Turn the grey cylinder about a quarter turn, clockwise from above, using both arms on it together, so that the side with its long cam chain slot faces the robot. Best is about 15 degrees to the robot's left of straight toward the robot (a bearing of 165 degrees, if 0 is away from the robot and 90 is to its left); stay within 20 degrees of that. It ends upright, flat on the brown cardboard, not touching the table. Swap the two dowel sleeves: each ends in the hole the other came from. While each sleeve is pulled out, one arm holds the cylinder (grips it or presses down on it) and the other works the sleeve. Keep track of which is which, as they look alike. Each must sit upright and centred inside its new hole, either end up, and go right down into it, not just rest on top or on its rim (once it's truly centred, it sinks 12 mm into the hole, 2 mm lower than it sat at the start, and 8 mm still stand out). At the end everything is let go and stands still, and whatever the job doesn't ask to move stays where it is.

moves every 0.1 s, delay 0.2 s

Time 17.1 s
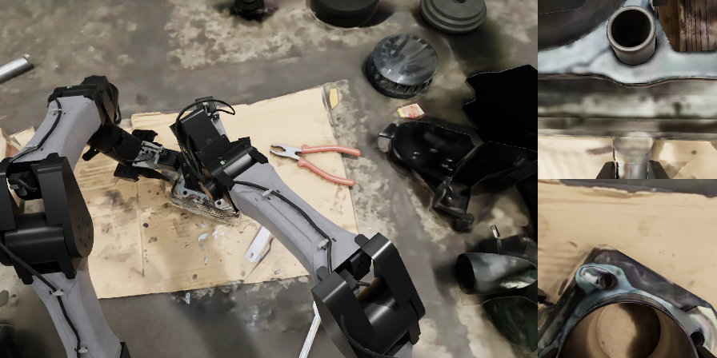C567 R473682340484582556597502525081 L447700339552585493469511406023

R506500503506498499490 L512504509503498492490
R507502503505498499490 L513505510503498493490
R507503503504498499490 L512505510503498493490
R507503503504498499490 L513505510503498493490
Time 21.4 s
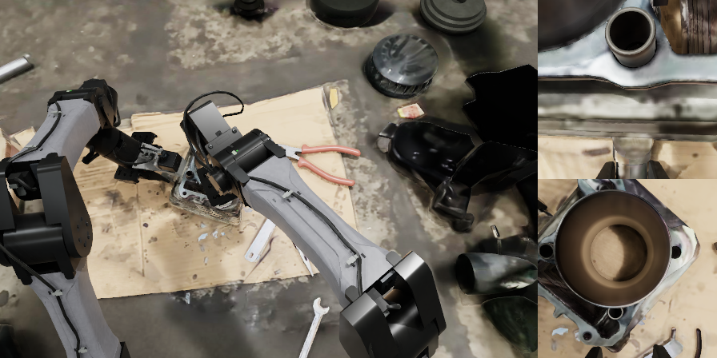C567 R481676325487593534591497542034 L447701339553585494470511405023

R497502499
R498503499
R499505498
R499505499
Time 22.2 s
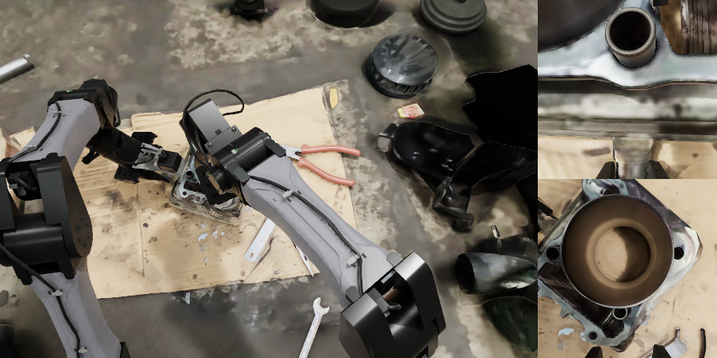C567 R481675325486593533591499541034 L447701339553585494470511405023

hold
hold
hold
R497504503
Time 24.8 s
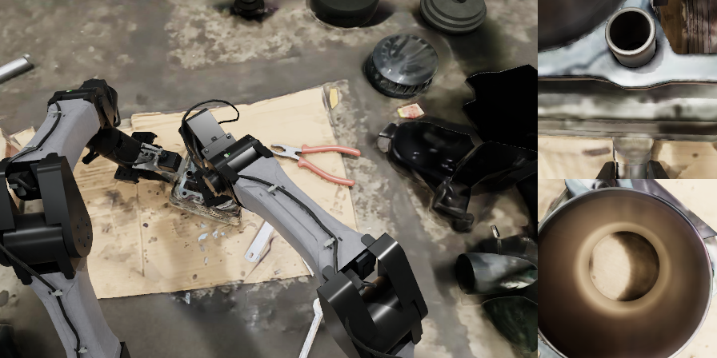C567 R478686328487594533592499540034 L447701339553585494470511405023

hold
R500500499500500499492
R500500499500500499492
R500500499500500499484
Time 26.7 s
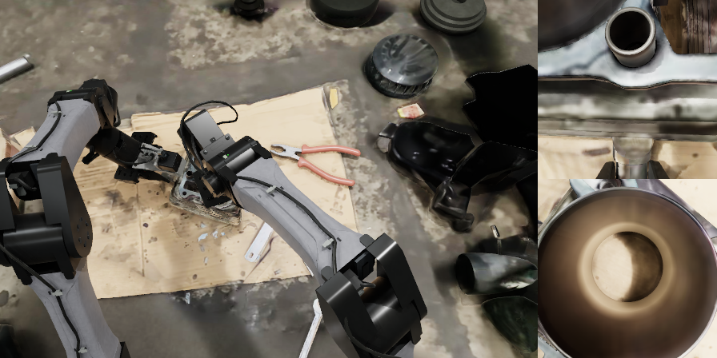C567 R478686328487594532592499540012 L447701339553585494470512405023

R496469507505500503490
R495463508506500504490
R494458509507500505490
R494454509507500506490
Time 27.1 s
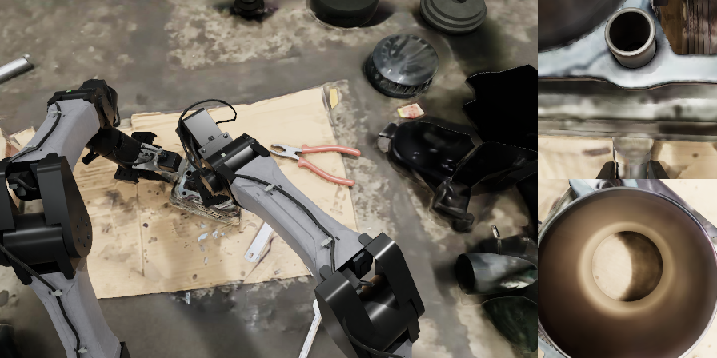C567 R478686328488594532592499540012 L447701339553585494471512405023

R494450509508500506490
R496449507507500506490
R497448504506501506490
R499449502504501505490
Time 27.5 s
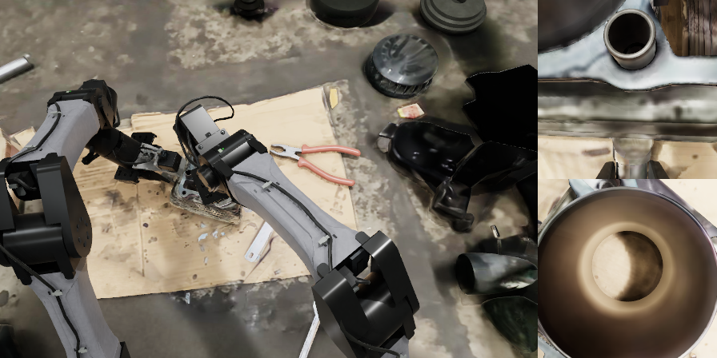C567 R477685328489595530591497541012 L447701338553584494471511405023

R501449499503501504490
R501450500504501505490
R501451499505501506490
R501452499505501506490
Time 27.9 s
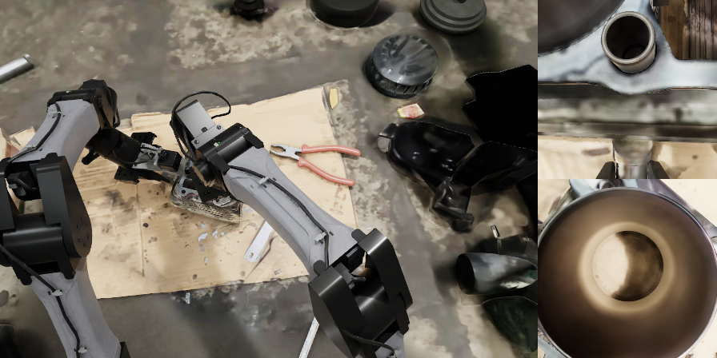C567 R477684329491595529591496541012 L447701338553584494472511405023

R501452499505501506490
R501452499506501506490
R501452499506501507490
R501454499506501506490
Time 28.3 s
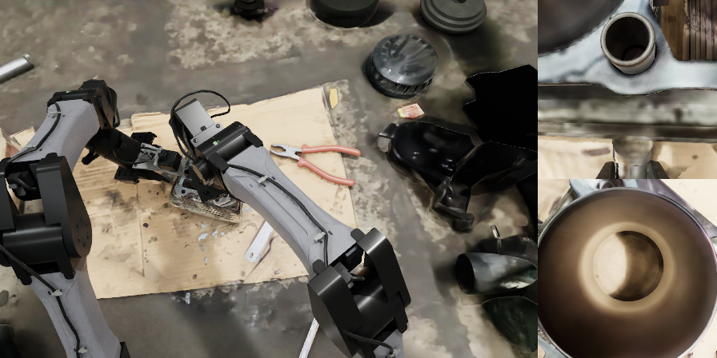C567 R477684329491595528591496541012 L447701338553584494472511405023

R501456500506501506490
R501463500506501505490
R499492503503501503490 L498501501
R500528501496500497490 L498501501
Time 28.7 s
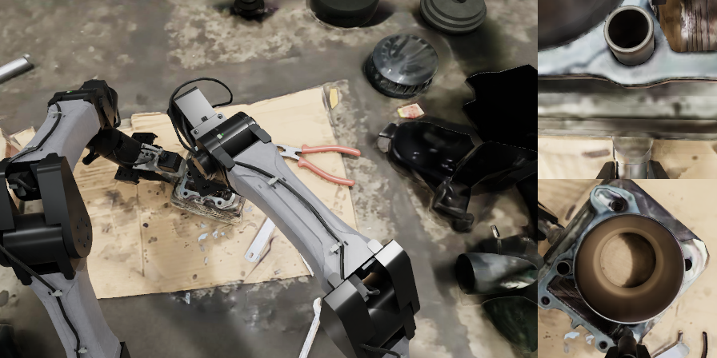C567 R477665328484592536591500540012 L448701338553584494471512405023

R499541501494500495490 L498501501
R498538501494500495490 L498501501
R497528503496500497490
R497513505
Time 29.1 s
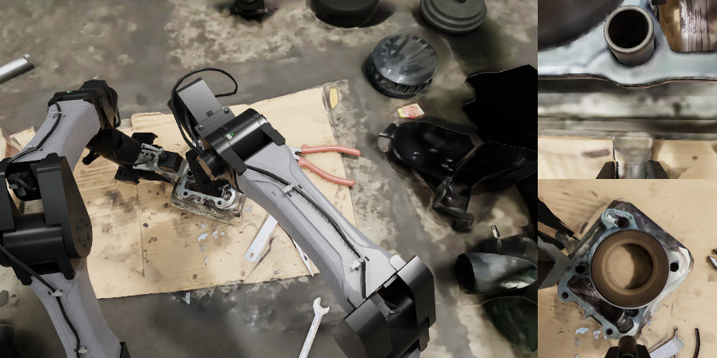C567 R478669327486593533592499540012 L448701338553584494471512405023

R498501503
R498497502
R499497500
R500497500
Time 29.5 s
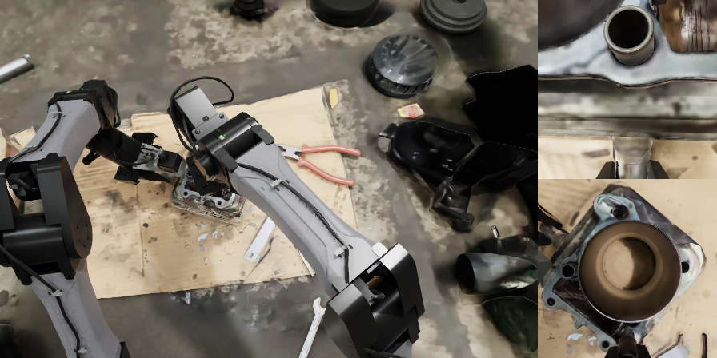C567 R477672328487594532592499540012 L448701338553584494471512405023

R500498499
R500498499
R500498499
R500498499
R500498499
R501498499
R501498499
R500498499
R501498494
R502498488
R504497475
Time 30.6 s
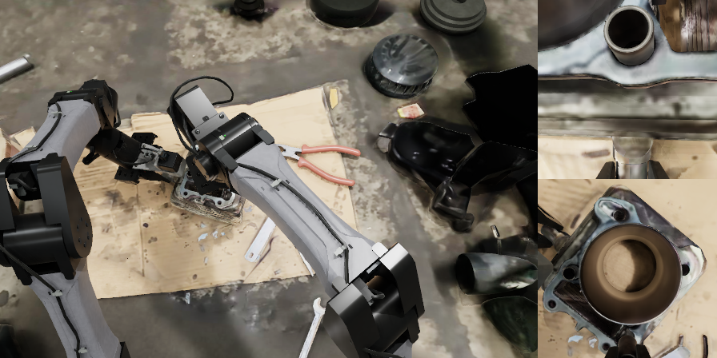C567 R477673328487594532592499540012 L448701338553584494470511405023

R504490465
R501484459504499503490
R499483459505500503490
R499486470505501503490
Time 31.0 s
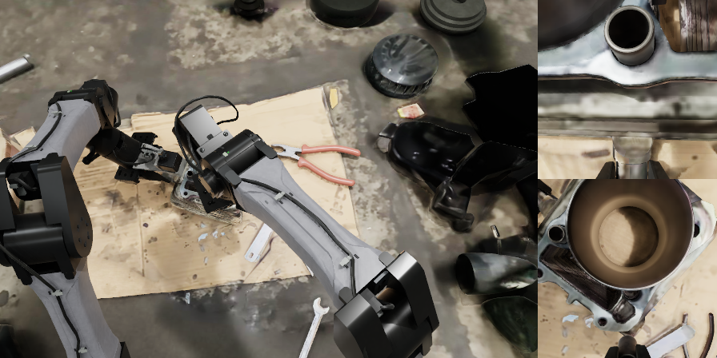C567 R480676317489595528592499540012 L448701338553585493470511405023

R501499475504501502490
R502509478504502501490
R501523484504501501490
R498528492505501502490
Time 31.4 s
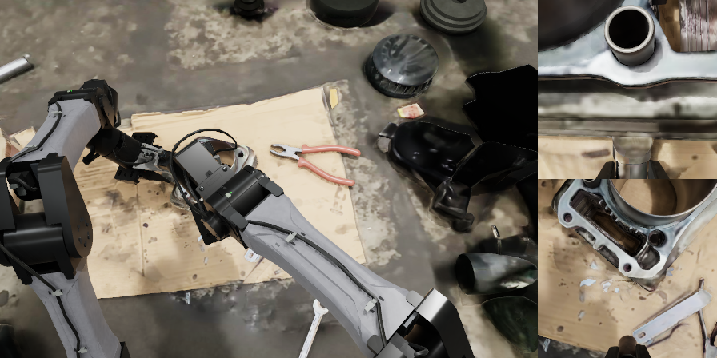C567 R481676305488595529591499541012 L448701338553585493470511405023

R495521502505501503490
R493517507506501503490
R491513509506500504490
R494518506505500502490
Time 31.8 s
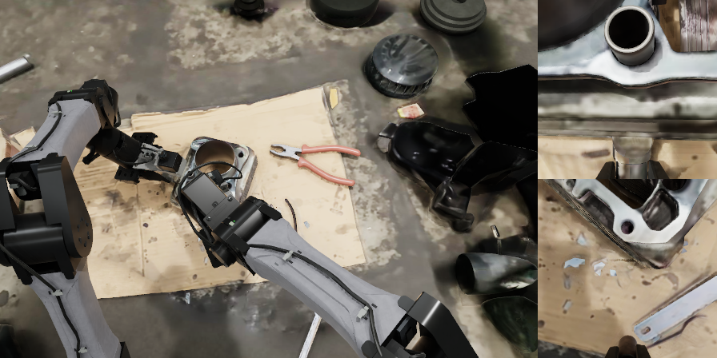C567 R482686302488595528592499540012 L448701338553585493470511405023

R495517505504500501490
R495515505503500500490
R495514505
R497516503
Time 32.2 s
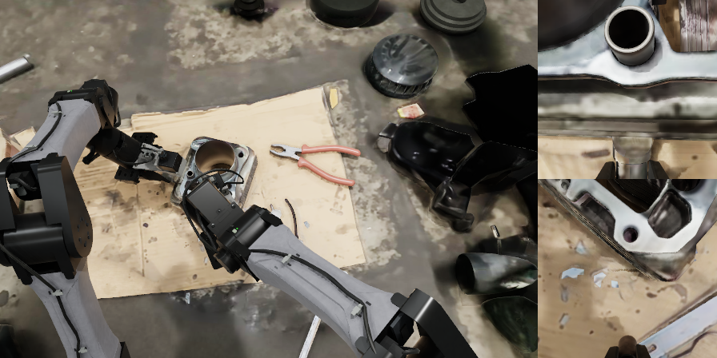C567 R481690302486594531592501540012 L448701338553585493470511405023

R499518502
R499518501
R499514502
R499514502
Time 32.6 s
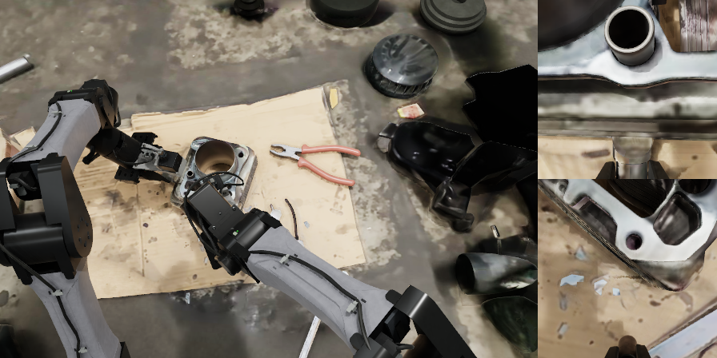C567 R481693303485594532592501540012 L448701338553585493470511405023

R499514501
R499514501
R500512500
R500510501
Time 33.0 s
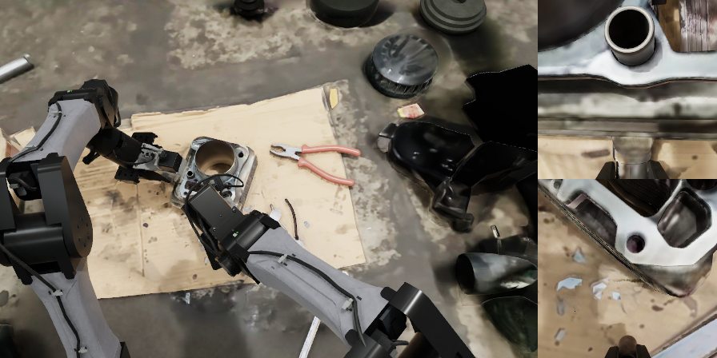C567 R481695303485594532592501540012 L448701338553585493470511405023

R500509500
R500509500
R500509500
R500508500
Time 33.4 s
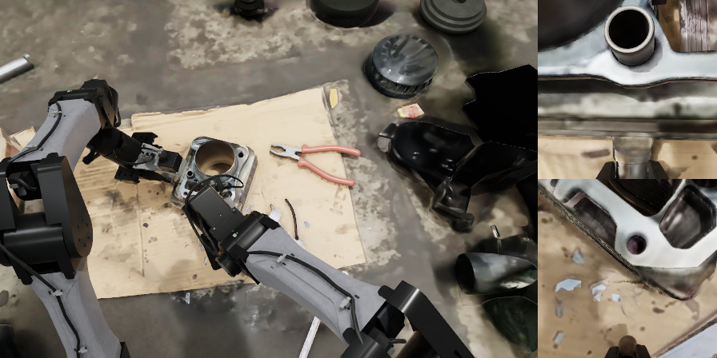C567 R481695303485593532592501540012 L448701338553585493470511405023

R500504499
hold
hold
hold
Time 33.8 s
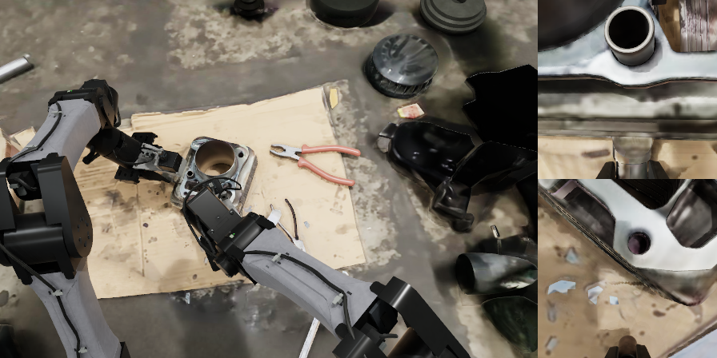C567 R481697303487594532592499540012 L448701338553585493470511405023

hold
R500503501
R499506501501500501490
R499506501
R500507500
R499507501
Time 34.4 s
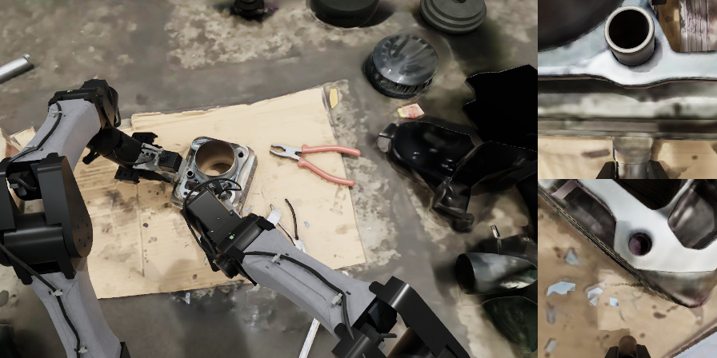C567 R481699303487594533592499540012 L448701338553585493470511405023

R499506501
R499504501
hold
hold
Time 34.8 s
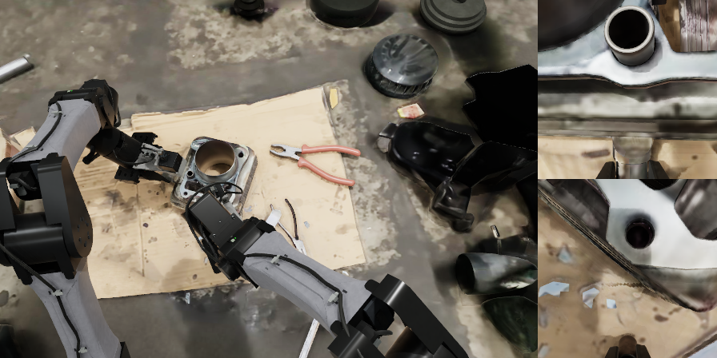C567 R481701303487593533592499540012 L448701338553585493470511405023

hold
hold
R500501500499500499515 L500500500500500500515
R501501500499500499515 L500500500500500500515
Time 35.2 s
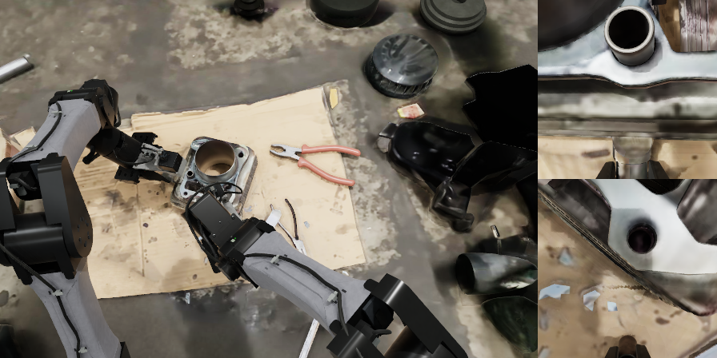C567 R481700303486593533592499540012 L448701338553585493470511405023

R500500500499500499512 L500500500500500499513
R500498500 L508494492497499494500
R500497500 L510492490496499493500
R500497500 L510492490496499493500
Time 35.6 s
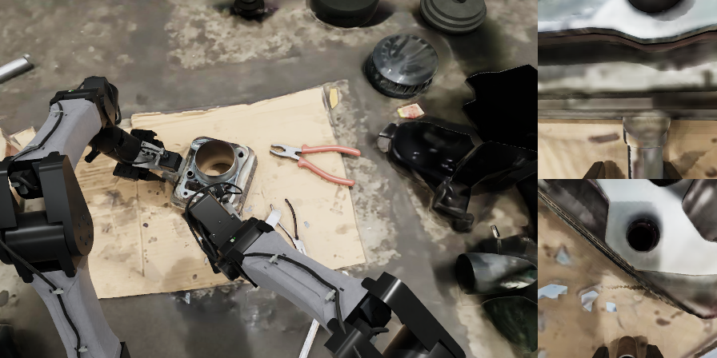C567 R481701303487594533592499540026 L445704341547588497469514406037

R500494500 L509489490496499493500
R500491500 L508487491496500493500
R500480500 L504478492496498495500
R500470500 L500469495497497496500
R500455500 L498456497497492496500
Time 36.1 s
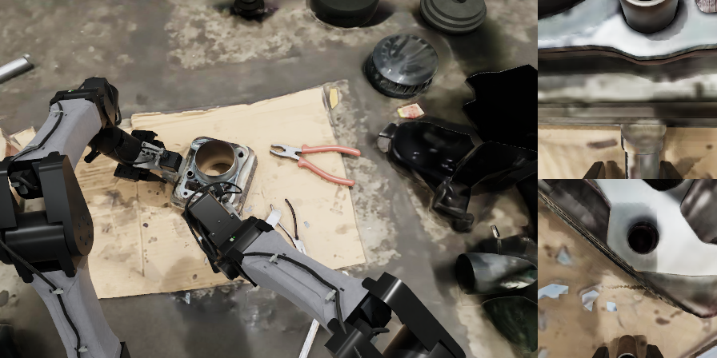C567 R481700303488594532592498540026 L446702340550587495469512406037

R501444499 L497445496496487495500
R503435499501499502505 L500440493495481495500
R505432499502498502505 L504436490495477495500
R508443506503495503500 L512445484494474494500
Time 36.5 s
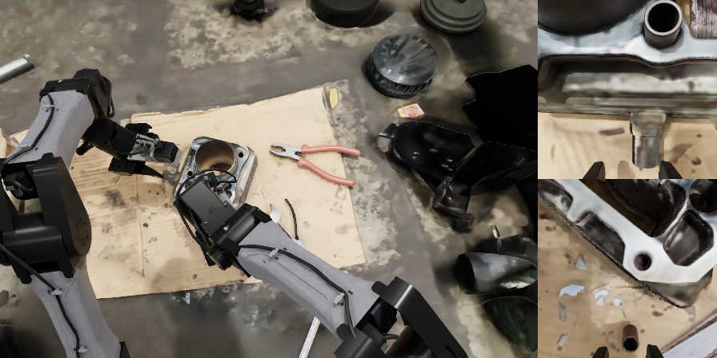C567 R479689305487594533592499540028 L445694341551586496477510403037

R510455513504491504500 L518457479493472494500
R510470524506485506500 L523472474491472493500
R509477535508481509500 L524481479493472494500
R503477543511478512500 L527486489497476495500
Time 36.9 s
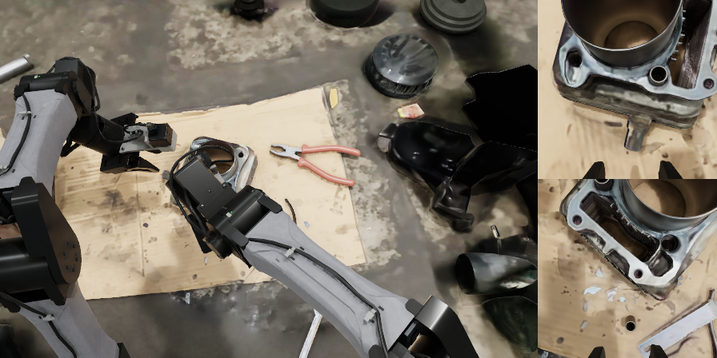C567 R480677309484592535589499545030 L447681335553585503501503400037

R494476547515475515500 L527488495499479495500
R489478533513479513500 L519488503502484496500
R487481534513478514500 L517492507503489496496
R487484538513477514500 L518494509504492497500
